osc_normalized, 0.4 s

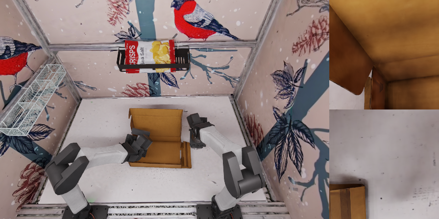R 297 -232 58, 35 -8 -93, -11 -99 5, 7. L 313 111 27, 73 16 -66, -8 -94 -32, 74. Camera -127 -76 887, 65 1 -76, 0 -100 -2

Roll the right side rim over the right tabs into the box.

[0.040, 0.092, 0.167, 0.321, -0.448, -0.019, -0.88, 0.005, 0.003, 0.000, 0.000, 0.000, 0.000, -1.00]
